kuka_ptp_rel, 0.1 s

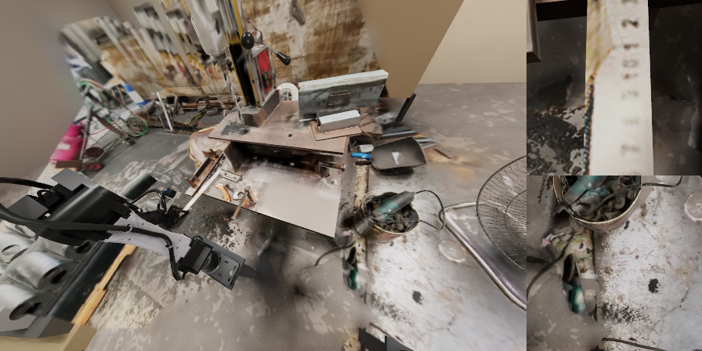R joints -13 78 99 -85 -5 -12, 277 -357 300, 46 -1 -89, 1 -100 1, 92. L joints 90 99 48 -46 39 98, 103 551 19, 62 -8 -78, -10 -100 2, 25. Camera 53 3 549, 49 41 -77, 42 -88 -21

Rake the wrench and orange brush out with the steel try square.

L: PTP_REL {A1 -0.01, A2 -0.02, A3 0.05, A4 -0.04, A5 0.01, A6 -0.06}
L: GRIP(13.9)
